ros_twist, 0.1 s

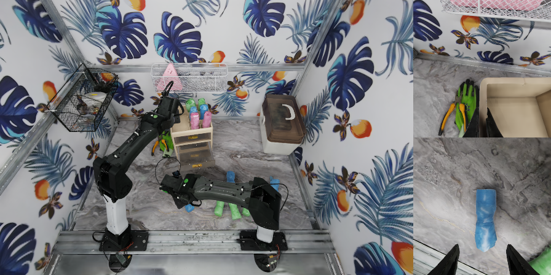R 160 39 97, 22 14 -96, 48 -88 -2, 58. L 521 129 274, 81 15 -57, 18 -98 -1, 8. Camera -116 -58 886, 62 0 -78, 0 -100 0

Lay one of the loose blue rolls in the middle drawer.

right_twist: {linear: {x: 0.007, y: -0.001, z: 0.003}, angular: {x: -0.01, y: 0.02, z: 0.00}}
right_gripper: {position: 0.057}
left_twist: {linear: {x: 0.000, y: 0.000, z: 0.000}, angular: {x: 0.00, y: 0.00, z: 0.00}}
left_gripper: {position: 0.000}
